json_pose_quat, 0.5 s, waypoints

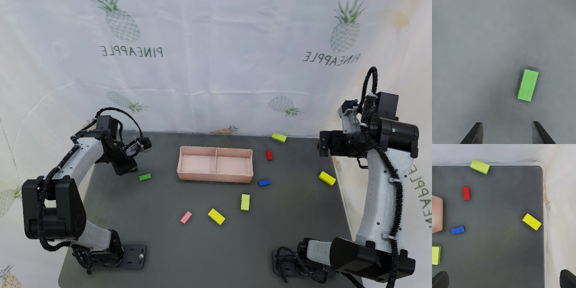R 274 -355 300, 44 0 -90, 0 -100 0, 94. L 297 292 83, 18 -21 -96, -84 -54 -4, 42. Camera -117 -14 926, 52 1 -85, 4 -100 2
{"right": {"position": [0.274, -0.355, 0.300], "rotation": [0.001, -0.974, 0.000, -0.227], "gripper": 0.094}, "left": {"position": [0.297, 0.292, 0.083], "rotation": [0.051, 0.868, -0.476, 0.133], "gripper": 0.042}}

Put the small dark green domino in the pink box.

{"left": {"position": [0.289, 0.275, 0.050], "rotation": [0.073, 0.830, -0.543, 0.106], "gripper": 0.041}}
